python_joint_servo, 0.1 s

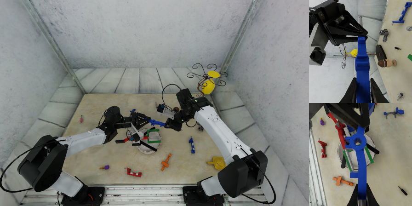R joints 18 88 85 -70 -30 -46, 281 -122 225, 9 55 -83, 94 -32 -11, 11. L joints -30 94 49 36 49 92, 314 -24 230, 18 -98 -9, -8 8 -99, 18. Camera -55 -55 792, 66 -1 -75, -1 -100 0
right.servo_j([0.317, 1.535, 1.483, -1.216, -0.521, -0.809])
right.gripper.move(0.011)
left.servo_j([-0.518, 1.640, 0.857, 0.634, 0.859, 1.614])
left.gripper.move(0.018)

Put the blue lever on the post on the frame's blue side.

right.servo_j([0.316, 1.540, 1.489, -1.216, -0.511, -0.801])
right.gripper.move(0.000)
left.servo_j([-0.518, 1.639, 0.852, 0.639, 0.860, 1.615])
left.gripper.move(0.033)
